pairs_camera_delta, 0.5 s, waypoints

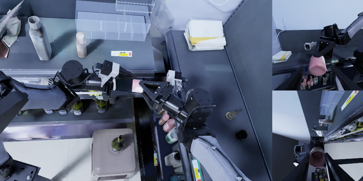R 22 -12 672, -83 -52 19, -6 44 90, 41. L -14 -16 670, 100 9 3, -6 90 -44, 68. Camera 828, 18 -45 -88

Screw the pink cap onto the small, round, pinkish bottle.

R: position x=+0 y=+0 z=+0 grip=-41 | L: position x=+0 y=+0 z=+0 grip=-68
